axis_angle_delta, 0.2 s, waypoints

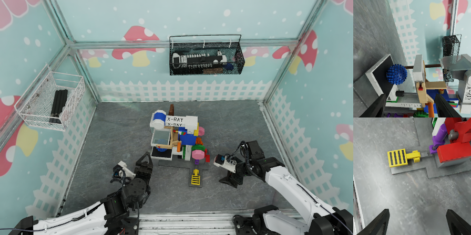R 200 -170 99, 20 55 -81, 95 -32 2, 79. L 226 172 185, 98 -11 -15, 13 -21 97, 71. Camera -121 48 892, 63 -1 -77, -1 -100 0

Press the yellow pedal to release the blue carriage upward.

right position: 4.2 -0.5 4.1; rotation: 0.89 -0.26 0.38 7.8; gripper: 8.0
left position: 0.0 0.0 0.0; gripper: 7.1
